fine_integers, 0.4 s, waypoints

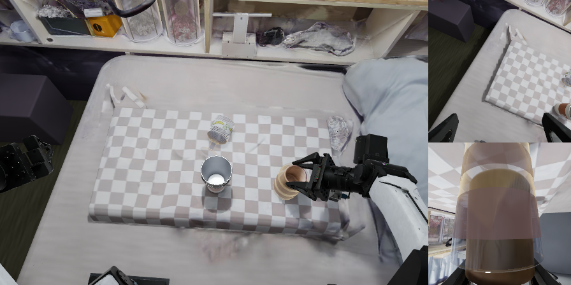R 310 -168 131, 27 75 -60, -94 33 0, 60. L 222 388 357, 60 16 -78, 40 -91 11, 94. Camera 52 27 816, 44 3 -90, 6 -100 0
31035,-16835,13134,-13312,18776,6614,5988,22202,38788,35684,-28681,-6562,-10209,9366

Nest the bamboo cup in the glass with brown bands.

30881,-16680,13243,-13366,18709,6724,7488,22210,38768,35667,-28686,-6572,-10190,9460
